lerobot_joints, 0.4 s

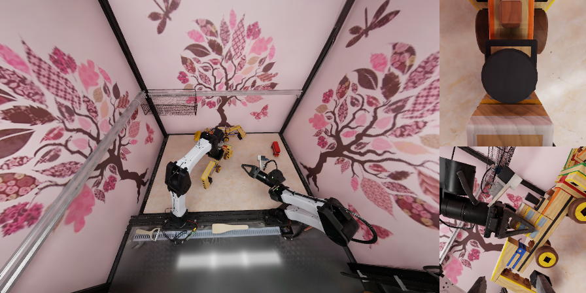R joints 30 60 11 52 -25 63, 244 -86 216, 58 81 6, 42 -24 -88, 42. L joints -32 108 105 -73 2 -4, 343 78 176, 19 -15 -97, -49 -87 4, 31. Camera -140 80 871, 64 -3 -77, -4 -100 0
{"right_j1.pos": 29.6, "right_j2.pos": 59.8, "right_j3.pos": 11.4, "right_j4.pos": 52.0, "right_j5.pos": -24.6, "right_j6.pos": 63.2, "right_grip.pos": 45, "left_j1.pos": -31.9, "left_j2.pos": 108.2, "left_j3.pos": 105.3, "left_j4.pos": -72.6, "left_j5.pos": 1.9, "left_j6.pos": -4.0, "left_grip.pos": 34}

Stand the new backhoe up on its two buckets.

{"right_j1.pos": 29.6, "right_j2.pos": 59.6, "right_j3.pos": 11.4, "right_j4.pos": 48.7, "right_j5.pos": -24.6, "right_j6.pos": 63.2, "right_grip.pos": 45, "left_j1.pos": -32.9, "left_j2.pos": 108.5, "left_j3.pos": 105.9, "left_j4.pos": -72.3, "left_j5.pos": -4.6, "left_j6.pos": -18.0, "left_grip.pos": 0}
